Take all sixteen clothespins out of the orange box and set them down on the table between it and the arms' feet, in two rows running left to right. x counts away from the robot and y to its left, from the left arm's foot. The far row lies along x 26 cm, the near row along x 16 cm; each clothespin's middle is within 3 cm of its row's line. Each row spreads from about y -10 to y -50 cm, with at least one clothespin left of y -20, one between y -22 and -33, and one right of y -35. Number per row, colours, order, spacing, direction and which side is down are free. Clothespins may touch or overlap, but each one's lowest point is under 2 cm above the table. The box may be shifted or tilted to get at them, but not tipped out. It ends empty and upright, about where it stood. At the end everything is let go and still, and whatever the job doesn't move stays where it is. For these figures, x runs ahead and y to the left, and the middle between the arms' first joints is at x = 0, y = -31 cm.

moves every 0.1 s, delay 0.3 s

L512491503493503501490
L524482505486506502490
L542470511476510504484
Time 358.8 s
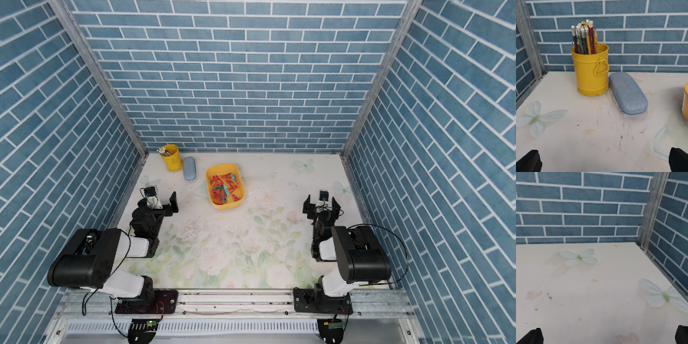C550 R572688372522513597598494479093 L404690377496513599600499504092

L551474512466512506489
L559499511452513509484
L562522506442513512490
L565536503438514514485
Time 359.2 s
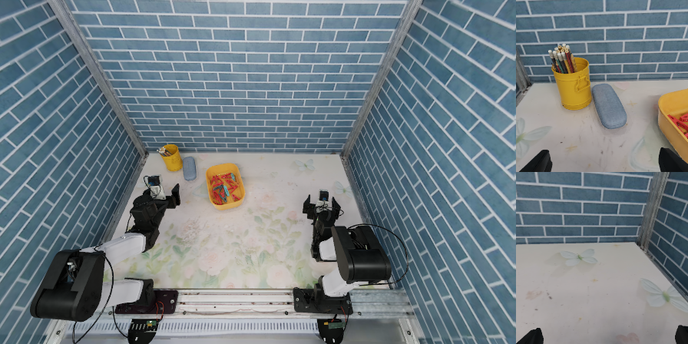C550 R572688372522513597598494479093 L417672383507518598600499493072

L565538500438515514489
L558539494441514514484
L550539488445513513489
L537537480451512511484
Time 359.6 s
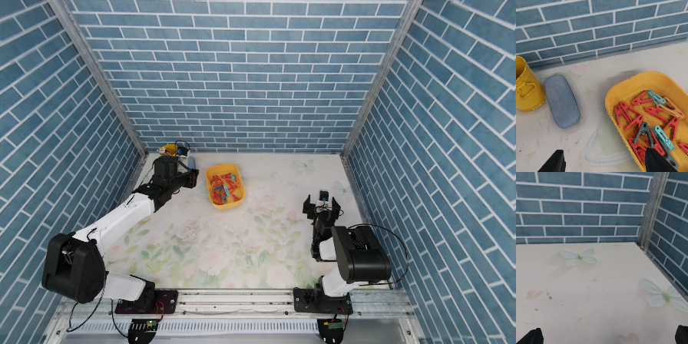C550 R572688372522513597598494479093 L442669393519560577597502474052

L529533476457510510489
L511525470468506508495
L500518469478504506500
L492513469484502505500
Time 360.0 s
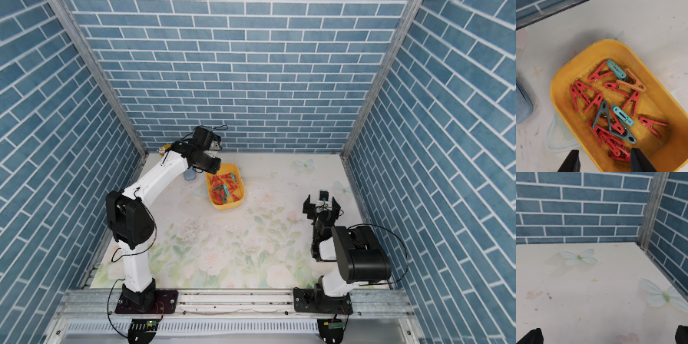C550 R572688372522513597598494479093 L458675399521585548593498462034

L494506480491501503500
L496503487494501501500
L498502491496501501500
L498501493497501501500
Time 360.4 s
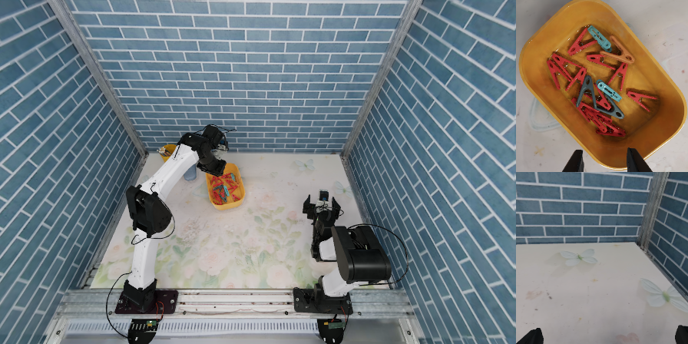C550 R572688372522513597598494479093 L460679393518594529591495460032

L499500496
hold
hold
L501498501
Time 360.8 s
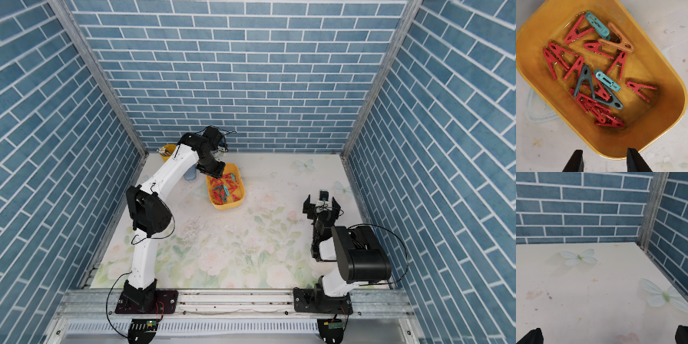C550 R572688372522513597598494479093 L459680391517595525591495460032

L501498502
L501498502
L501499502
hold
hold
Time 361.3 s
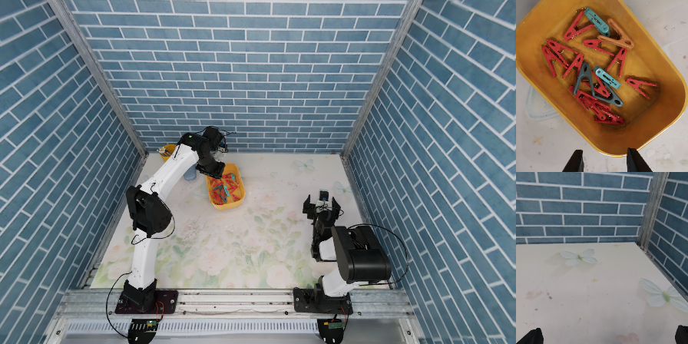C550 R572688372522513597598494479093 L459680391517595525591495459032

hold
L507508497497491497500
L513514494495483495500
L516523492491472493500
L516531491488463491500
L513536493486456491500
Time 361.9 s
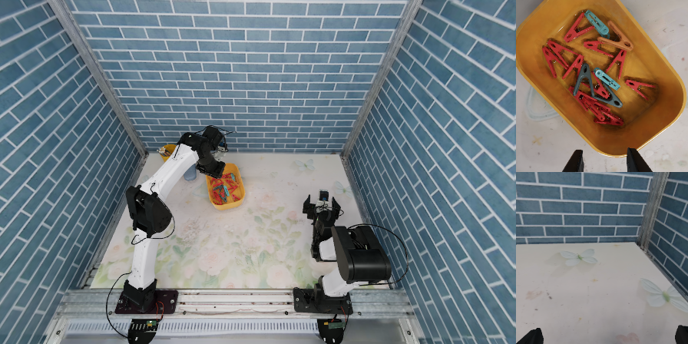C550 R572688372522513597598494479093 L461680390517595526593493463032

L511541493484451491500
L511541494483448492500
L511541492483448492500
L512539491484451494500
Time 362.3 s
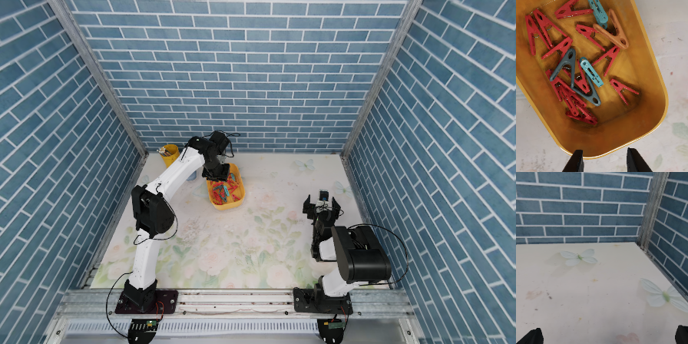C550 R572688372522513597598494479093 L466686387517596521598483499032

L513536491486454495500
L510532494489464497500
L506530496491473499500
L501523497493483500500
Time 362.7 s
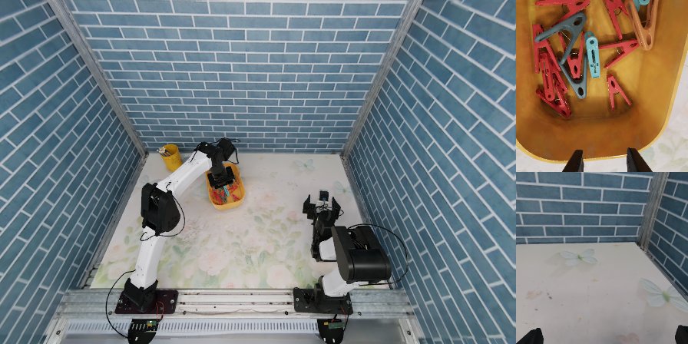C550 R572688372522513597598494479093 L471696385516597515587478545032

L498518498495489501500
L497514497496493501500
L497513496496495502500
L496513496496497502500
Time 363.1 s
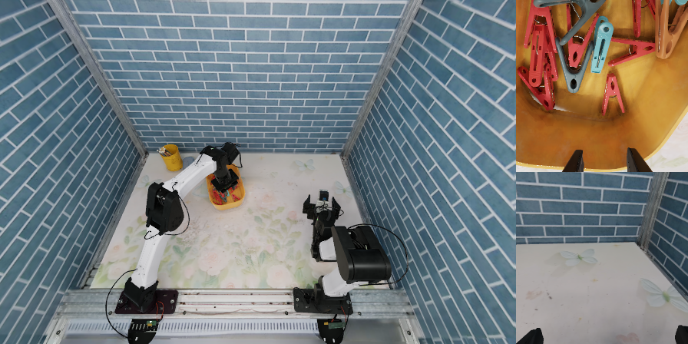C550 R572688372522513597598494479093 L474700385516598514576479562032

L496512496496497502500
L496512496496498502500
L497509497497499502500
L498505498
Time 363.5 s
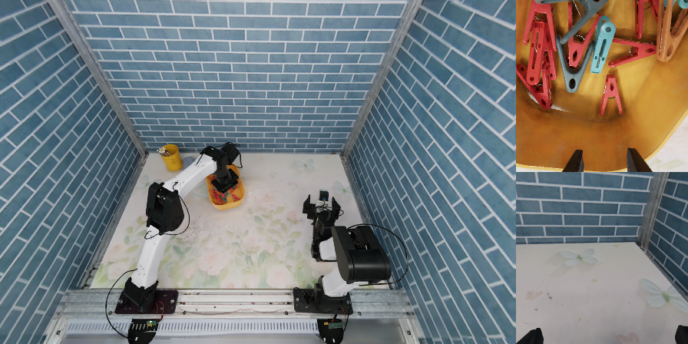C550 R572688372522513597598494479093 L474700385516598513574479564032

hold
L499498499
L499498500
L499498500
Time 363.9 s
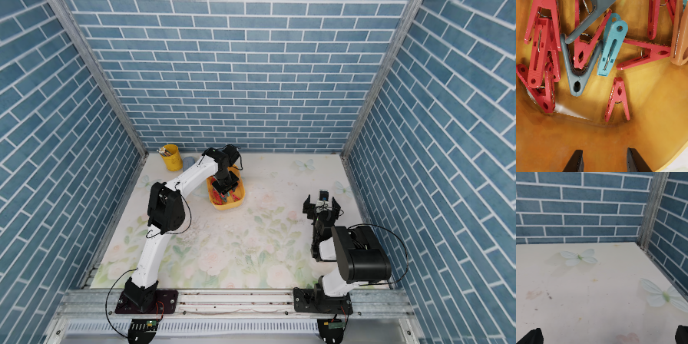C550 R572688372522513597598494479093 L473703385515598511574482565032

L499498500
L499498500
L499498500
L500498500
L500498500
L500498501
L500498501
L500498501
L500498501
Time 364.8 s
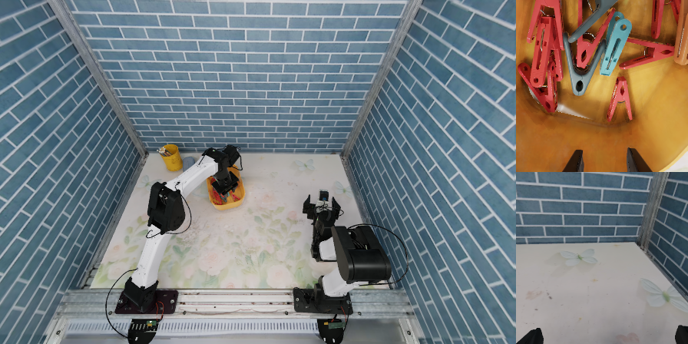C550 R572688372522513597598494479093 L473704384514598510574482565032

L500498501
L500498501
L500498501
L504507508502500499500
L509516515503500499500
L512526520504501498500
L513535522504501498500
L510533517503501499500
L508527513
L506519510
L505514507
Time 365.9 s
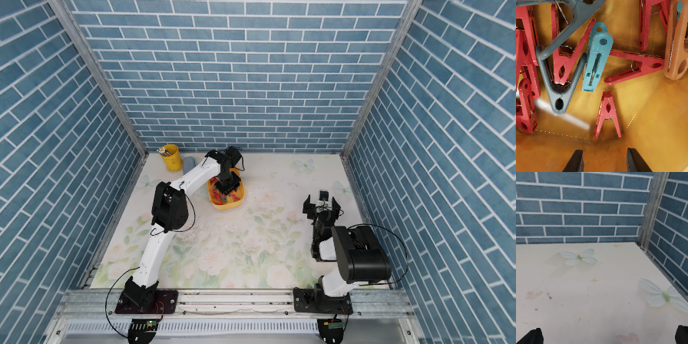C550 R572688372522513597598494479093 L476711389516598513573480565032

L504511505
L503510503
L502509503
L502509502
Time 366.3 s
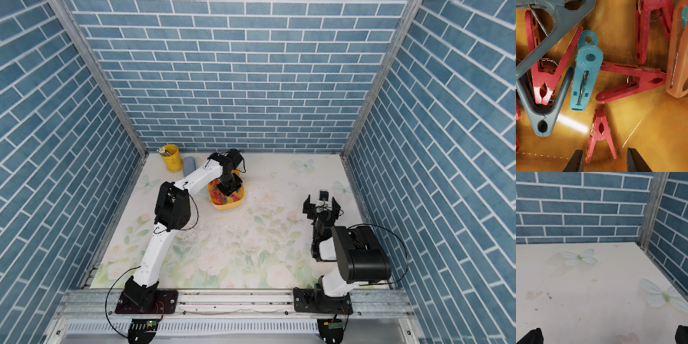C550 R572688372522513597598494479093 L477713391516598514573479565032

L502509502
L502509501
L501506500
L501503500
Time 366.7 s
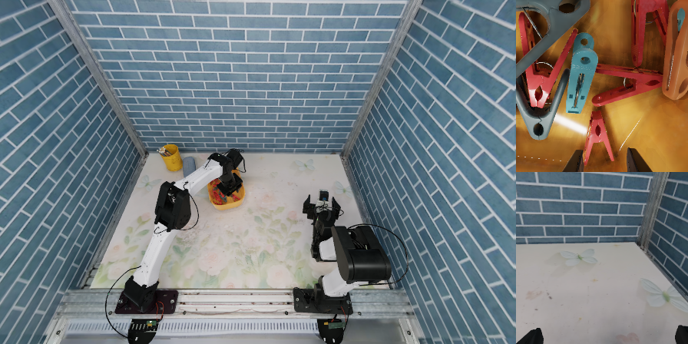C550 R572688372522513597598494479093 L477714391516598515573478564032

hold
hold
hold
hold
